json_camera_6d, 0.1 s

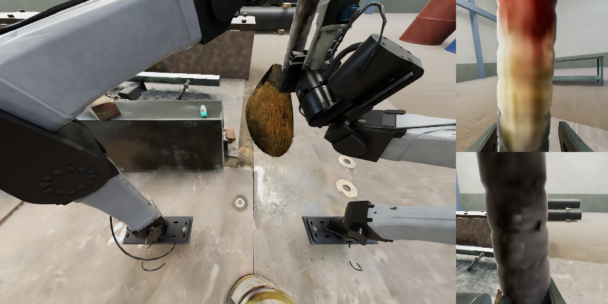R 164 -234 309, -6 -90 43, 100 -6 1, 26. L 161 -331 170, 87 -50 -1, 43 76 -48, 57. Camera 602, 0 -60 -80
{"right": {"position": [0.164, -0.234, 0.309], "rotation": [-0.016, -0.430, -0.903, 0.998, -0.057, 0.010], "gripper": 0.026}, "left": {"position": [0.161, -0.331, 0.170], "rotation": [-0.247, -0.412, -0.877, 0.432, 0.763, -0.481], "gripper": 0.057}}

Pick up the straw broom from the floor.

{"right": {"position": [0.164, -0.234, 0.309], "rotation": [-0.016, -0.430, -0.903, 0.998, -0.057, 0.010], "gripper": 0.000}, "left": {"position": [0.164, -0.332, 0.172], "rotation": [-0.239, -0.395, -0.887, 0.440, 0.770, -0.461], "gripper": 0.052}}
